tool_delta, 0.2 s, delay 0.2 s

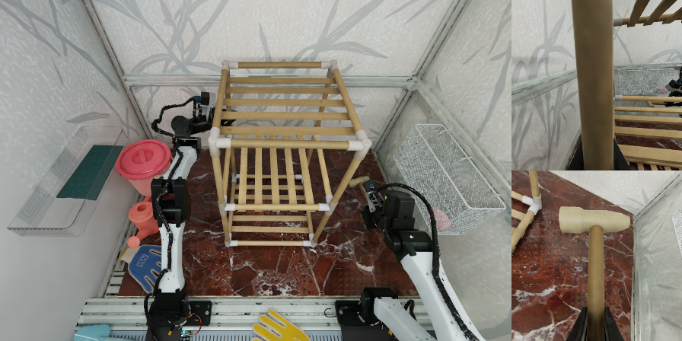R 392 686 406, 14 61 78, 91 -39 14, 15. L -73 525 678, 97 -18 17, 17 1 -98, 16. Camera 893, 0 78 63, 100 -1 0

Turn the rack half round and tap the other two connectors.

R435463582520487537485 L500500500500500500484
